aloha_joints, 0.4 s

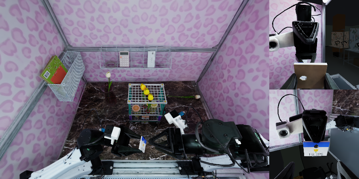R joints 87 65 101 -58 2 90, 24 -9 463, 7 92 -39, -3 -39 -92, 67. L joints -57 40 38 31 45 -18, 32 45 439, -25 -90 35, -97 25 -4, 41. Camera -81 59 886, 63 1 -77, 0 -100 -1
[-0.987, 0.692, 0.659, 0.541, 0.786, -0.318, 0.44, 1.513, 1.133, 1.755, -1.012, 0.027, 1.572, 0.72]

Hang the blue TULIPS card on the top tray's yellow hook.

[-0.991, 0.681, 0.643, 0.593, 0.797, -0.310, 0.39, 1.515, 1.137, 1.754, -1.009, 0.043, 1.569, 0.73]
